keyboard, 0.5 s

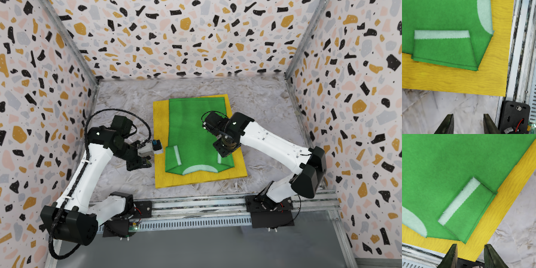R 109 782 373, 5 98 22, 80 -17 57, 28. L -204 786 313, 45 89 4, 25 -8 -96, 31. Camera 960, 0 87 49, 100 -1 0

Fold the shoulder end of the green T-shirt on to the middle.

R> d5 f8 s15 k10 q15 j7 L> d32 f6 w1 k1 e9
